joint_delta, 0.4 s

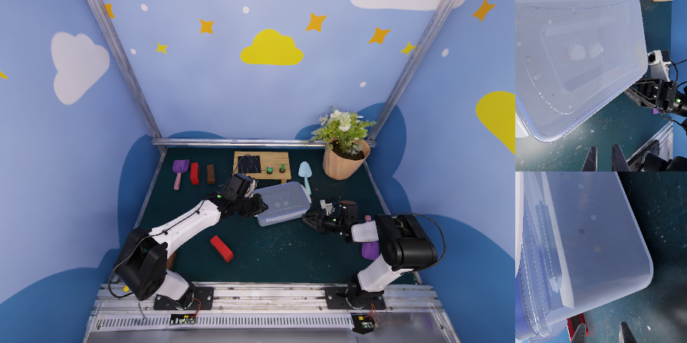R joints 0 95 23 28 -56 51, 296 -165 46, 41 81 -41, -19 -36 -91, 20. L joints -36 85 60 -22 23 -46, 281 19 161, 27 -67 -69, -7 -72 69, 8. Camera -121 65 880, 63 -2 -78, -1 -100 2

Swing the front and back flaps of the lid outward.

R502500499501504501489 L565601639380573810496
